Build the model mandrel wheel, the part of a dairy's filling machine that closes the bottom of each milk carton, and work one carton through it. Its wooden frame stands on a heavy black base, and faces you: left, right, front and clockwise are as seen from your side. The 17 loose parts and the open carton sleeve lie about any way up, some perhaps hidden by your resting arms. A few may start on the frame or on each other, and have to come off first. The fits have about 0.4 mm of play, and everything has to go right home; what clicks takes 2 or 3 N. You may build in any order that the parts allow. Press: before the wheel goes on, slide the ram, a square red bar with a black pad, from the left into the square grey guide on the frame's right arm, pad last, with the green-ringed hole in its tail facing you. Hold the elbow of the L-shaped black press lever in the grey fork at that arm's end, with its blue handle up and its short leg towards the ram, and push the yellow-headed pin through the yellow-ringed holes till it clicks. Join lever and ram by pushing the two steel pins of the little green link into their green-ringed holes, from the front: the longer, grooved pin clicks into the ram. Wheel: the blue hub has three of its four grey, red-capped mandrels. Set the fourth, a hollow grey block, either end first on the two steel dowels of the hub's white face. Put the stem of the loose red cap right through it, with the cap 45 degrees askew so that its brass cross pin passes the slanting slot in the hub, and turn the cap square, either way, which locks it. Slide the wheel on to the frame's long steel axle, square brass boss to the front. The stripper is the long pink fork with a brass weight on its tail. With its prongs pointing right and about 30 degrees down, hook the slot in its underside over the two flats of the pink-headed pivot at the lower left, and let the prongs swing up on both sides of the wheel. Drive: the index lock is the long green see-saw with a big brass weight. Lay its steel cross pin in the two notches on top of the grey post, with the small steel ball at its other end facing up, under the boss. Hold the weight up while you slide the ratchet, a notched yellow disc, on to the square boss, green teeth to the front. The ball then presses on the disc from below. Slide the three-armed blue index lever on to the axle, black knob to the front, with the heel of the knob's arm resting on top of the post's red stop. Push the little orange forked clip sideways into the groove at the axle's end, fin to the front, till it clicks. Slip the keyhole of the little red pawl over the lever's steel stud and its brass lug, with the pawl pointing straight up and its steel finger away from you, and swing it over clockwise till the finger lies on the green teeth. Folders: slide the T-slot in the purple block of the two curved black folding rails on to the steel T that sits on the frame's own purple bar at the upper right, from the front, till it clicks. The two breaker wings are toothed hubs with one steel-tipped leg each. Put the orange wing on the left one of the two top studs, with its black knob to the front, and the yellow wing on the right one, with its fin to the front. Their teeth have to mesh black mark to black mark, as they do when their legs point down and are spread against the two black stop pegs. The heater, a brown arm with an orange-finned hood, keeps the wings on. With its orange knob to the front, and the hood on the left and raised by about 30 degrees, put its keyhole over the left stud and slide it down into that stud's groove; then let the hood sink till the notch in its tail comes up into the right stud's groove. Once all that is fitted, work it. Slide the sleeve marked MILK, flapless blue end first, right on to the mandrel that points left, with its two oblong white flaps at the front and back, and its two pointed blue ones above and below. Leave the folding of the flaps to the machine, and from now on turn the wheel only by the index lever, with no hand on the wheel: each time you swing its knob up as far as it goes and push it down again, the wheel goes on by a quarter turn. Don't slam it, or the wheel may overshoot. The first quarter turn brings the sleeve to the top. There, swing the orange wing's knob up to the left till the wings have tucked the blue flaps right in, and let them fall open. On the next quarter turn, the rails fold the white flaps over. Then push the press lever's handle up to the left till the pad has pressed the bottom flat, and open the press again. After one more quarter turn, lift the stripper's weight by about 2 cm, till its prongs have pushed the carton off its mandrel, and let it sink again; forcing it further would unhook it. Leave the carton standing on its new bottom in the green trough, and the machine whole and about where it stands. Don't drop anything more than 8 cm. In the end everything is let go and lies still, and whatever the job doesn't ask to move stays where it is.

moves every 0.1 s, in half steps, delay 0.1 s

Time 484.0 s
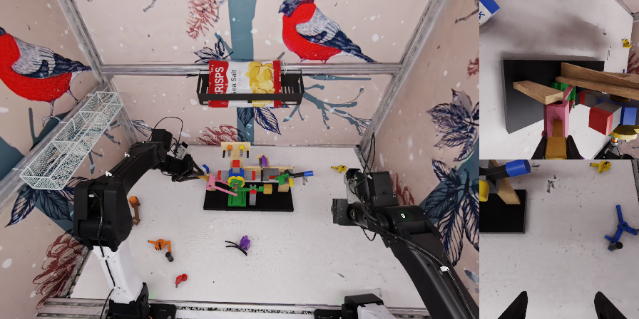C547 R569650343504581559600499494058 L458664391566572523574433498016

L510482499502502496490
L508482500502502496490
L510482499502502496490
L508482500502502494490
L508482500502502494490
L508482500502502494490
L510482499502502494490
L510482499502502494490
L508482500502502494490
L508482500504502494490
L508482500504502494490
L508482500502502494490
L508484500502502494490
L508482500504502494490
L510482499504502494490
L510482499504502494490
L508482500504502494490
L508482500504502494490
L508482500504502494490
L508482500504502494490
L508482500504502494490
L508484500504504496490
L508484500504504496490
L508484500504504496490
L508484500504502496490
L506484500
L506486502
L506486500
L506484500
L506486500
L506486500
L506486500
L506486500
L506486500
L506486500
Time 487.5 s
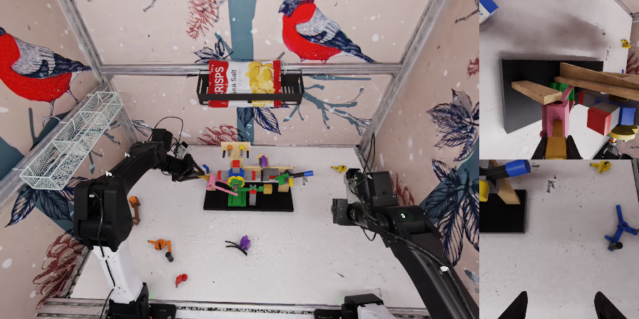C547 R569650343504581559600499494058 L458664391567571523573432499016

L504488500
L502488500
L500490502
L498490502
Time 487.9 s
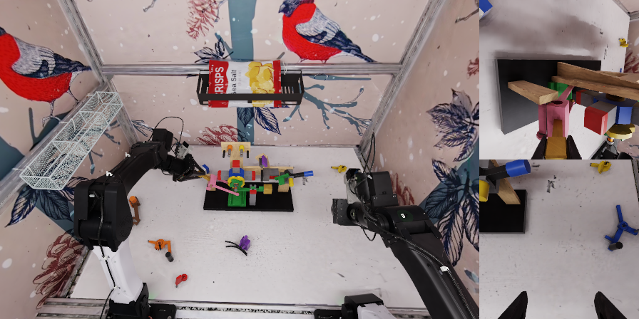C547 R569650343504581559600499494058 L459663391567570522572431498016

L498490502
L498490502
L498490502
L498490502
L498490502
L498492502
L498492500
L498494500
L498494500
L498494500
L498494500
L498494500
L498496500
hold
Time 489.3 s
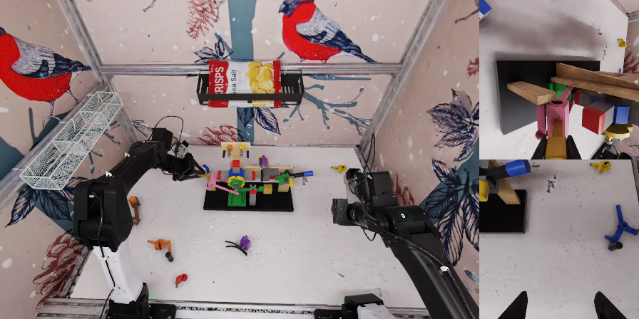C547 R569650343504581559600499494058 L459663391568570523572431497016

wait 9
L498502500500502498490
L494504500
L492506500
L492508500
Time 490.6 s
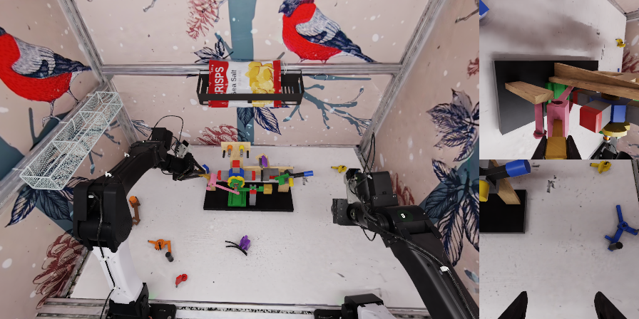C547 R569650343504581559600499494058 L459662391568569523572430496016

L492512500
L494512498
L496512498
L496512498
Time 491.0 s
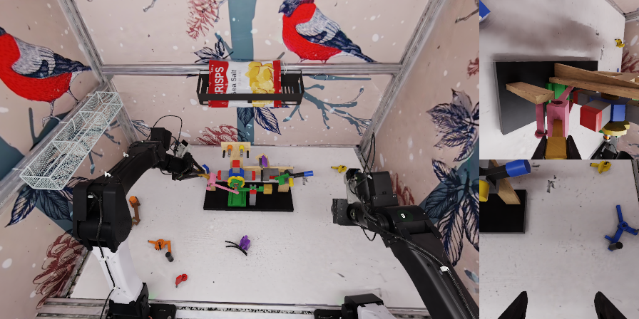C547 R569650343504581559600499494058 L459662391569569523572430496016

L496512498
L496512498
L496512498
L496512498
L498512498
L498512496
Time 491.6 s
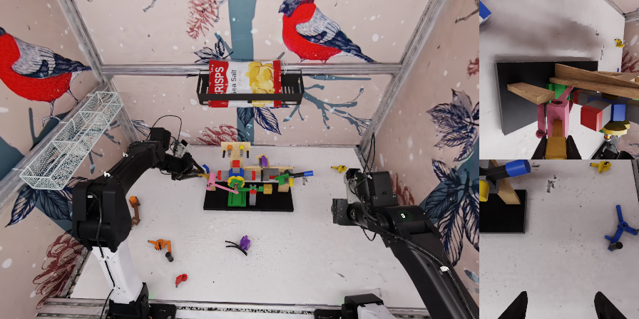C547 R569650343504581559600499494058 L458662391569569524572430495016

L500512496
L500512496
L500512496
L500512496
L500512496
L500510498
L500508500
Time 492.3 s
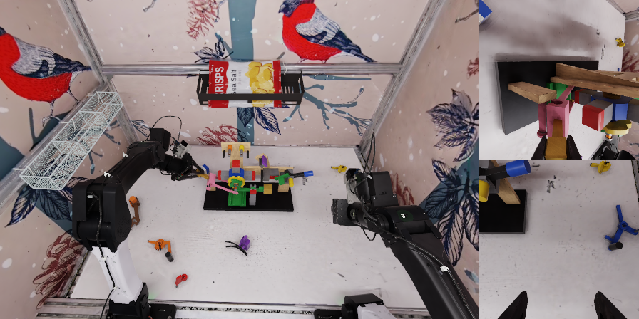C547 R569650343504581559600499494058 L458662391569569523572430495016

L500506500
L500506500
L500506500
L500506500
L500506500
L500506500
L500506500
L500506500
L500506500
L500506500
L500504500
L500504500
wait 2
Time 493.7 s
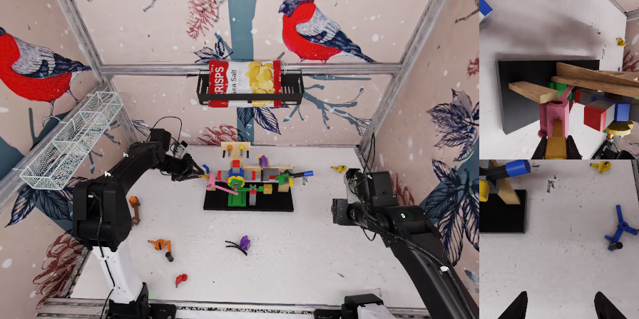C547 R569650343504581559600499494058 L458663391569569523572430496016

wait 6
L500502500
hold
L500504500
L500504500
L500504500
hold
hold
hold
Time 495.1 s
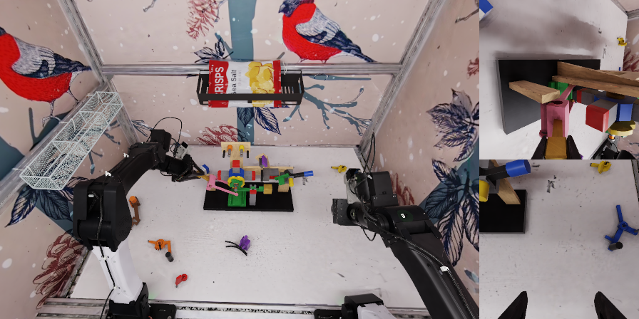C547 R569650343504581559600499494058 L458664391569569522572430496016

L498502502
hold
L498502502
L496504502
L496506502
L496508500
L494508500
L494510500
L496510500
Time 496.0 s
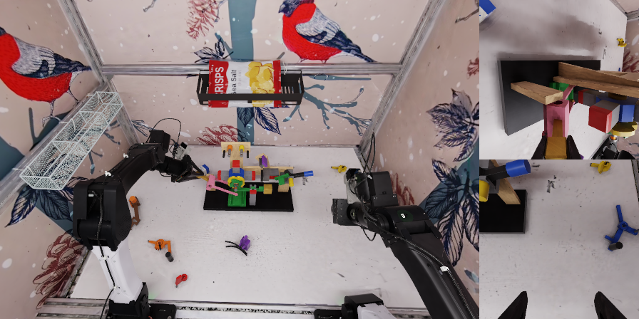C547 R569650343504581559600499494058 L457665391569569523571430496016

L496510500
L498506500
L498504500
hold
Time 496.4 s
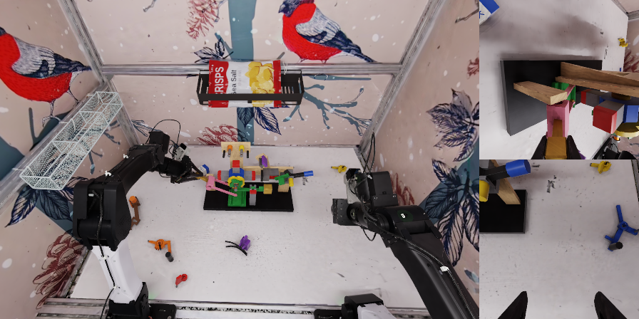C547 R569650343504581559600499494058 L457666391569569523571430496016

hold
L498506500500498502490
L494510500498498504490
L490514501498498506490
L490516501496498508490
L488518499496496508490
L486520499496496508490
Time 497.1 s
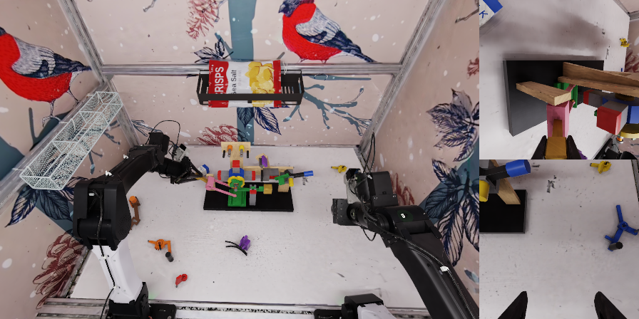C547 R569650343504581559600499494058 L456667391569569523571430497016

L484522499496498508490
L486520501496498508490
L484522499496498508490
L484526499494496508490
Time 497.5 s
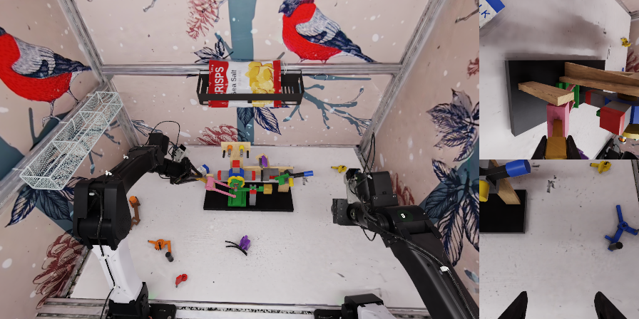C547 R569650343504581559600499494058 L456667391569569522572430497016

L484526499494496508490
L484524499494496508490
L484524499494496508490
L484524499494496508490
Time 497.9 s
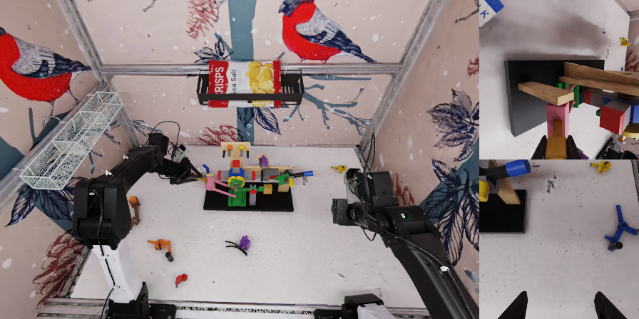C547 R569650343504581559600499494058 L456667391569569522571430496016

L484524499494494508490
L484524499495494510490
L484524499495494510490
L484524499495494510490
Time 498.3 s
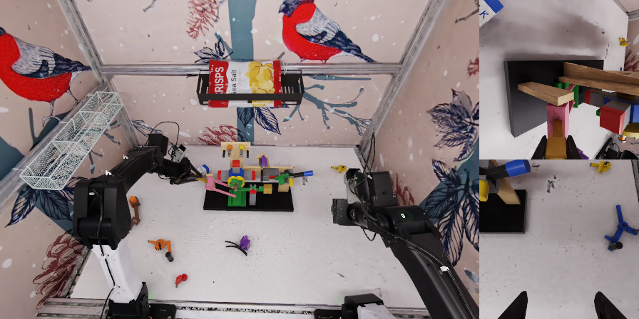C547 R569650343504581559600499494058 L455668391570568522570429496016

L484524499495494510490
L484524499495494510490
L484522499495494512490
L484522499495494512490
